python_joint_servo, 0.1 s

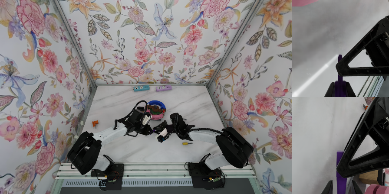R joints 38 86 34 15 -35 -84, 227 -1 92, 15 85 -50, 57 34 75, 24. L joints -37 83 45 -19 33 -23, 213 29 99, 6 -72 -69, -44 -64 63, 12. Camera -128 70 892, 63 -1 -77, -1 -100 0
right.servo_j([0.668, 1.497, 0.586, 0.259, -0.612, -1.464])
right.gripper.move(0.024)
left.servo_j([-0.648, 1.441, 0.786, -0.324, 0.576, -0.396])
left.gripper.move(0.012)

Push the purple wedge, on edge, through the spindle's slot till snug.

right.gripper.move(0.026)
left.gripper.move(0.000)
